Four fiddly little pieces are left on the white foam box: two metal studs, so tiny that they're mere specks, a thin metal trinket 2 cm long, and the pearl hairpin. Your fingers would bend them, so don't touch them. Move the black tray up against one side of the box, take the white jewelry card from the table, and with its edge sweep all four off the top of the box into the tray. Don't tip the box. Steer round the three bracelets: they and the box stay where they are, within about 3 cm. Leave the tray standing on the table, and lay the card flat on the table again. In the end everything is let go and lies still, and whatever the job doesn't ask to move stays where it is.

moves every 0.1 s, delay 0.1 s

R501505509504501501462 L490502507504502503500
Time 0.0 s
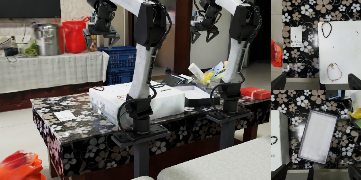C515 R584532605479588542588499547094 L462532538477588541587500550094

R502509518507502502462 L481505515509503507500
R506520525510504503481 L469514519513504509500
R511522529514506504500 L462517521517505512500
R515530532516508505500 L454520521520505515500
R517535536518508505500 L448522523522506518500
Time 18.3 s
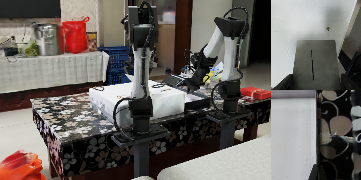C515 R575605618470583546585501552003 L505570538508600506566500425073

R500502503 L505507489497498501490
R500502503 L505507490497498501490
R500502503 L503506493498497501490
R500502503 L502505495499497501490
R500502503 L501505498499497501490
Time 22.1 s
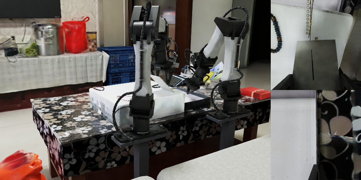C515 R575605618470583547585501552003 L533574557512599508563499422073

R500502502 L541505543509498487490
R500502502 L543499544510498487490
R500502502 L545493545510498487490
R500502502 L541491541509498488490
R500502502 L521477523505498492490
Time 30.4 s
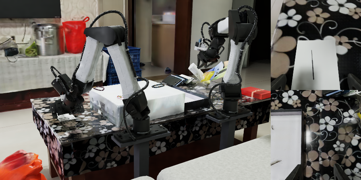C515 R592568618470583548586502552050 L419607544463563568587498549093

hold
L502492497499500499500
L504483494497500498500
L507466490495500497500
L508448486493501497500
L507431484492501497500
L507426482491501497500
L513437481490502495500
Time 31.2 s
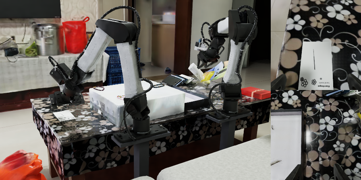C515 R592568618470583548586502552050 L419590541463567564586499551093

L519451480489502492500
L520474484490502492500
L517486488492502494500
L514492492495502496500
L509488495497502499500
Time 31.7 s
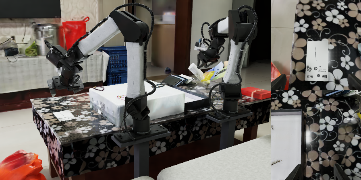C515 R592568618470583548586502552050 L423582536469575559586496551093

L505484497498502502500
L503483498499502503500
L502482498499502503500
L502482498499502503500
L502482498499502503500
L502482499499502503500
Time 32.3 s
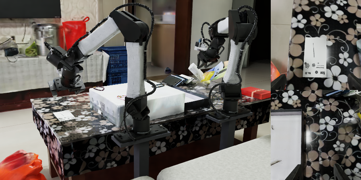C515 R592568618470583548586502552050 L424583536470576558586495551093

L501482499499502503500
L501482499500502504500
L501484499500501503500
L501485499500501503500
L501486499500501503500
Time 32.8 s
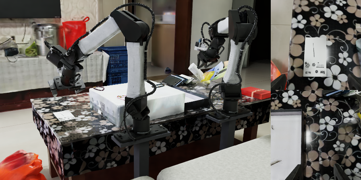C515 R592568618470583548586502552050 L424581536470576558586496550093

L501486499
L501486499
L501486499
L501486499
L501486499
L500487499
L499491500
L500497500
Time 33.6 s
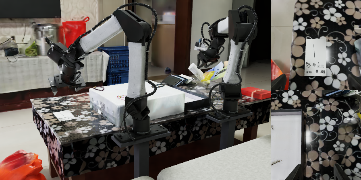C515 R592568618470583548586502552050 L424578536469575558587498550093

hold
hold
hold
hold
hold
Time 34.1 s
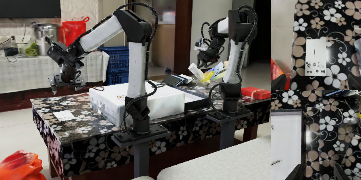C515 R592568618470583548586502552050 L424578536469575558587498550093

hold
hold
hold
hold
hold
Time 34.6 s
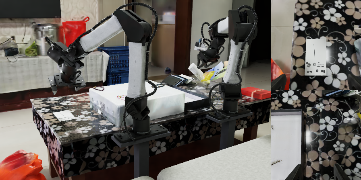C515 R592568618470583548586502552050 L424578536469575558587498550093

hold
hold
hold
hold
hold
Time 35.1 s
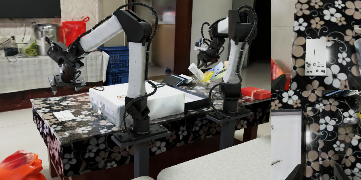C515 R592568618470583548586502552050 L424578536469575558587498550093

done
